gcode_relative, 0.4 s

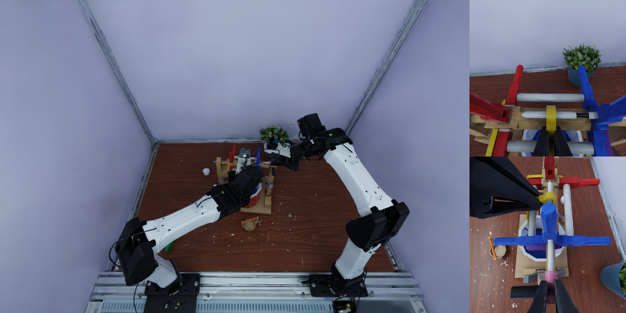R 360 -79 297, 19 67 -72, 98 -12 14, 11. L 351 32 280, 93 -8 -37, -10 -100 -1, 8. Camera -104 50 895, 64 3 -77, 1 -100 -3

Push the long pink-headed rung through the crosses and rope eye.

T1 G91 G1 X0.3 Y1.3 Z0.6 A0.1 B-0.1 C0.1 S0.0
T2 G91 G1 X0.0 Y0.0 Z0.0 A0.0 B0.0 C0.0 S0.0
